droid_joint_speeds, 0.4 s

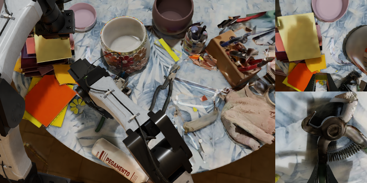R joints 52 132 102 -62 2 72, 272 85 14, 2 -5 -100, -35 -94 4, 14. L joints -1 119 115 -77 -2 -16, 434 247 162, 16 4 -99, 26 -96 1, 20. Camera 60 -55 870, 32 7 -94, 20 -98 0

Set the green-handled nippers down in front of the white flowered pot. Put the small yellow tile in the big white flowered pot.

[0.00, 0.00, 0.00, 0.00, 0.00, 0.00, 1.00, 0.00, 0.00, 0.00, 0.00, 0.00, 0.00, 0.84]
